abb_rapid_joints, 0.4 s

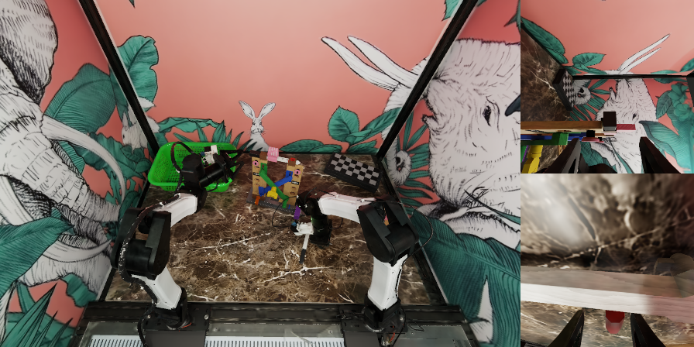R joints 30 111 66 -59 10 -40, 256 -196 16, -12 -26 -96, 94 -35 -2, 43. L joints -8 97 55 43 43 -90, 454 124 276, 63 -78 1, -1 0 100, 55. Camera -122 54 879, 64 0 -77, 1 -100 1
T_ROB_R: MoveAbsJ [29.6,110.8,66.3,-58.6,9.8,-40.1], vmax, fine, tool0;
T_ROB_R: g_MoveTo 42.8;
T_ROB_L: MoveAbsJ [-7.9,97.4,55.4,42.7,42.6,-89.6], vmax, fine, tool0;
T_ROB_L: g_MoveTo 55.1;

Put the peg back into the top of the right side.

T_ROB_R: MoveAbsJ [29.3,111.0,66.0,-57.1,10.9,-39.6], vmax, fine, tool0;
T_ROB_R: g_MoveTo 43.3;
T_ROB_L: g_MoveTo 55.8;
